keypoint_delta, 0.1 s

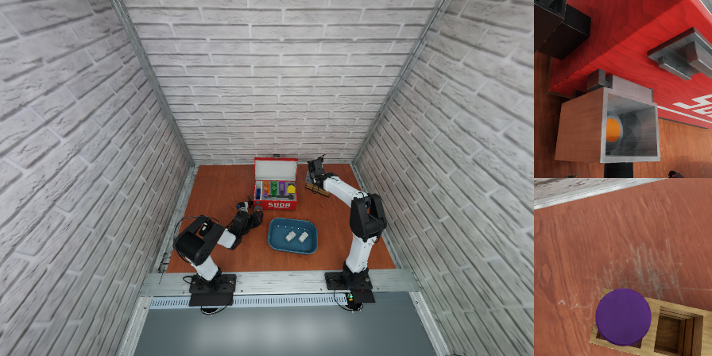R 280 769 633, 21 71 68, 96 0 -29, 52. L -45 863 436, 48 50 72, 73 -68 -2, 47. Camera 906, 0 77 63, 100 0 0

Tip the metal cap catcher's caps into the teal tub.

R500500500496500501504500499 L499501499495502502501496501
